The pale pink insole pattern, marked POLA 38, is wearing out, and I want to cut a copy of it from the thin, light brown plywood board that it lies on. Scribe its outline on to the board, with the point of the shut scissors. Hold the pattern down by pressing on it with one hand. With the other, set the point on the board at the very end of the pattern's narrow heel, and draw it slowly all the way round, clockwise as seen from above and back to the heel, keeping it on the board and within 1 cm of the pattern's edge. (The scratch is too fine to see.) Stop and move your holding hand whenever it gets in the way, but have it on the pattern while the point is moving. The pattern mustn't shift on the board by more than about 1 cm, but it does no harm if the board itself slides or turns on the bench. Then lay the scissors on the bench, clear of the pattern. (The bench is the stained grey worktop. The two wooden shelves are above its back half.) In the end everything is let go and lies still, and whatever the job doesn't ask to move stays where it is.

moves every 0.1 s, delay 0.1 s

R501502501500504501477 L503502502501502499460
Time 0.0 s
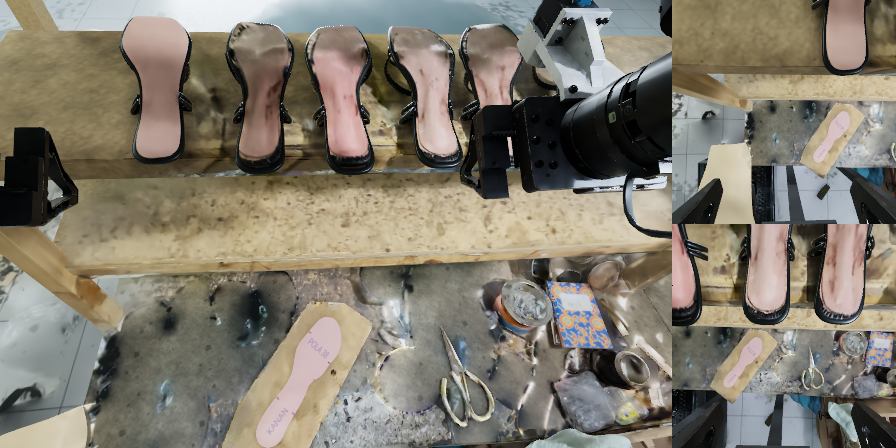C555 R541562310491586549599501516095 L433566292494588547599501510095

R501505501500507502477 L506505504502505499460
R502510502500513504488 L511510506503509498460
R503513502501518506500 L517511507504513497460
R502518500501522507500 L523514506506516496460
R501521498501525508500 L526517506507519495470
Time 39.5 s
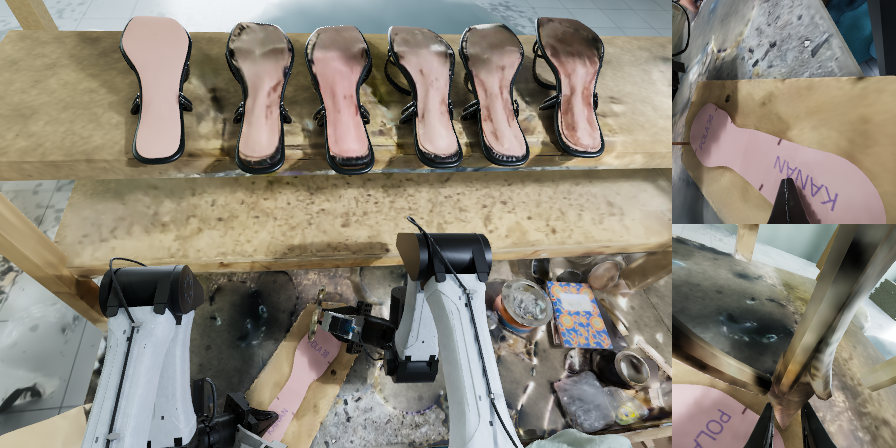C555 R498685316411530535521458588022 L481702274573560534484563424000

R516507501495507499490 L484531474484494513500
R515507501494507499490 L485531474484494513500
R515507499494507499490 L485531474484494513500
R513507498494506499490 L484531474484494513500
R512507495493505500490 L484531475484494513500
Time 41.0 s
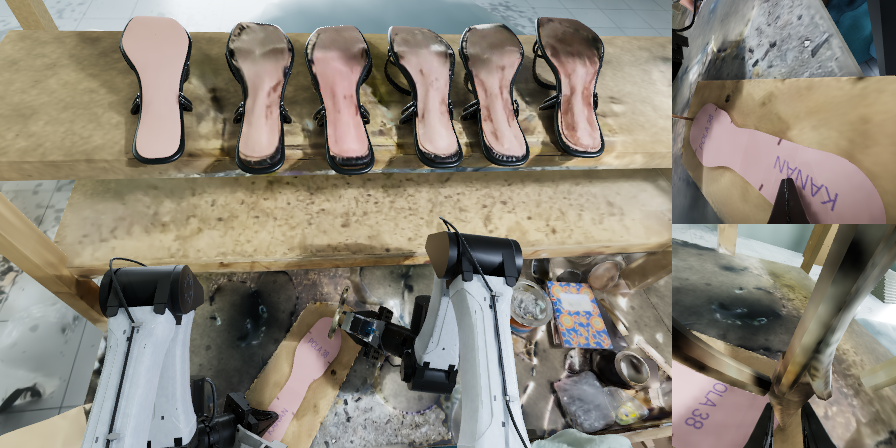C555 R508685315415530543531464588022 L481702274573560534484563424000

R505506483488503503490 L484531474484494513500
R504506483488503503490 L484531474484494513500
R503506482488502503490 L484531474484494513500
R502506481488502503490 L485531474484494513500
R502506480488502502490 L485531474484494513500
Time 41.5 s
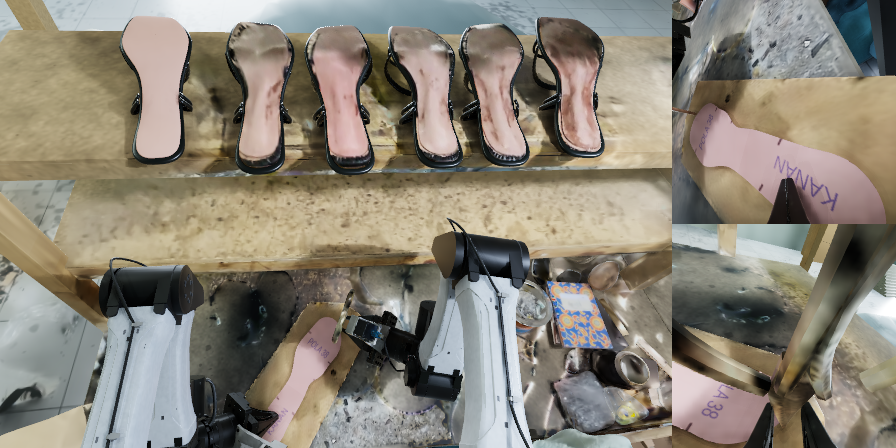C555 R509685312415531543533468588022 L481702274573560534484563424000

R502506479487503502490 L484531474484494513500
R502506479487503502490 L484531474484494513500
R502505480487503503490 L484531474484494513500
R502506481488503503490 L485531474484494513500
R502506481488503503490 L485531474484494513500
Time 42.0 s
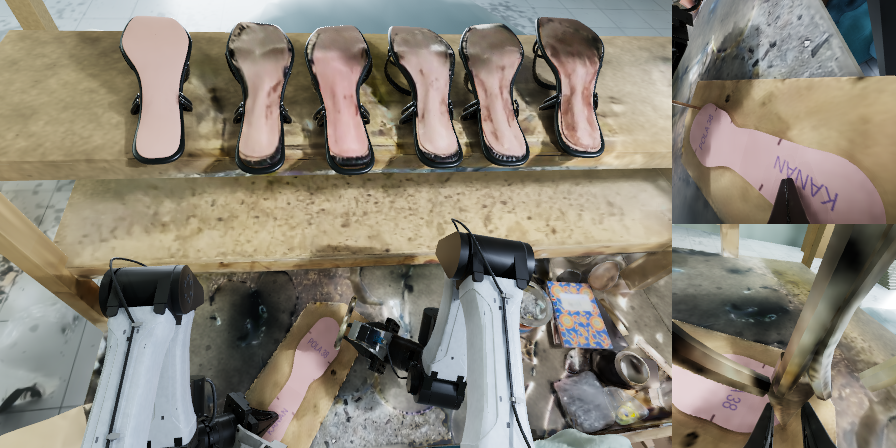C555 R510685309416532543535472589022 L481702274573560534484563424000

R500506480488502502490 L484531474484494513500
R499506479487502502490 L484531474484494513500
R499506480488502502490 L484531474484494513500
R498506481488501502490 L485531474484494513500
R497506481488501502490 L484531474484494513500
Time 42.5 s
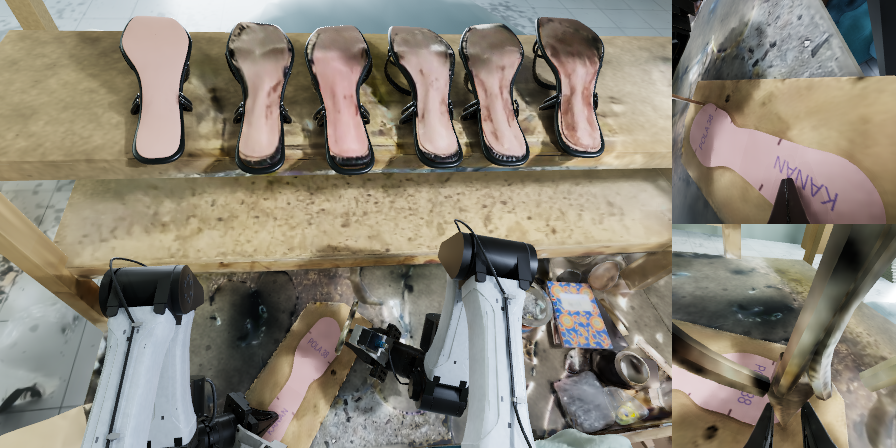C555 R510684306416533543537476590022 L481702274573560534484563424000

R496506480488500501490 L484531474484494513500
R496506481489500501490 L484531474484494513500
R496506481488500501490 L485531474484494513500
R495506481488500501490 L485531474484494513500
R494506478487500501490 L484531474484494513500
